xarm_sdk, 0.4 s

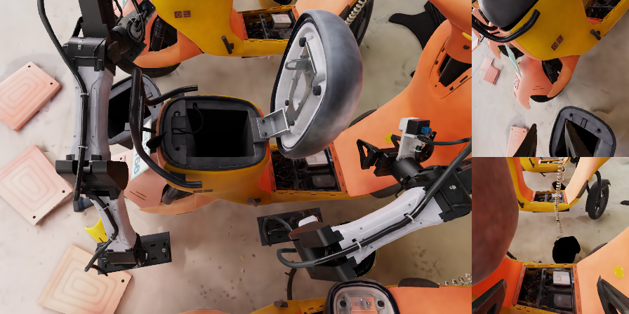R 191 -432 737, 84 0 -55, -2 -100 -3, 92. L 596 152 709, 74 -22 -64, -61 -63 -48, 26. Camera 51 2 1321, 24 -11 -96, -15 -98 8
right.set_servo_cartesian([190.7, -432.0, 737.0, -176.9, -56.9, -3.5])
right.set_gripper_position(850)
left.set_servo_cartesian([595.9, 152.1, 708.5, -143.1, -36.8, -68.0])
left.set_gripper_position(241)

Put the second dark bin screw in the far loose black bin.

right.set_servo_cartesian([190.7, -431.9, 737.1, -176.9, -56.9, -3.4])
left.set_servo_cartesian([535.9, 76.1, 785.3, -143.2, -44.3, -65.7])
left.set_gripper_position(247)
